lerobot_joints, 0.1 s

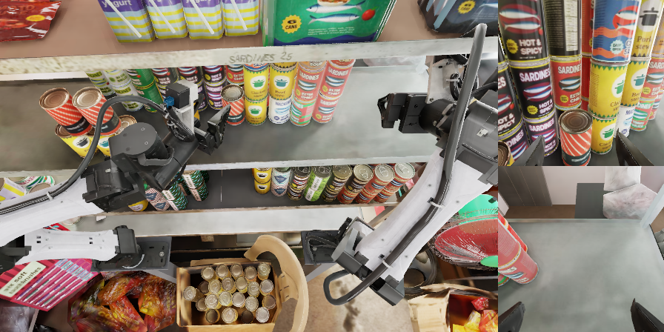R joints -42 59 103 -87 -34 -25, 191 -355 428, 83 1 -55, 0 -100 -3, 92. L joints -70 60 59 2 -37 0, 211 26 421, 84 -54 2, -54 -84 2, 60. Camera -165 -45 839, 48 1 -88, -3 -100 -2
{"right_j1.pos": -42.1, "right_j2.pos": 58.9, "right_j3.pos": 103.4, "right_j4.pos": -87.3, "right_j5.pos": -34.1, "right_j6.pos": -25.5, "right_grip.pos": 100, "left_j1.pos": -70.5, "left_j2.pos": 59.8, "left_j3.pos": 58.6, "left_j4.pos": 1.6, "left_j5.pos": -37.5, "left_j6.pos": -0.3, "left_grip.pos": 65}

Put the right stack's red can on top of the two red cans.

{"right_j1.pos": -42.1, "right_j2.pos": 58.9, "right_j3.pos": 103.4, "right_j4.pos": -87.3, "right_j5.pos": -34.1, "right_j6.pos": -25.5, "right_grip.pos": 100, "left_j1.pos": -68.5, "left_j2.pos": 64.4, "left_j3.pos": 52.7, "left_j4.pos": 10.0, "left_j5.pos": -38.9, "left_j6.pos": -0.2, "left_grip.pos": 66}
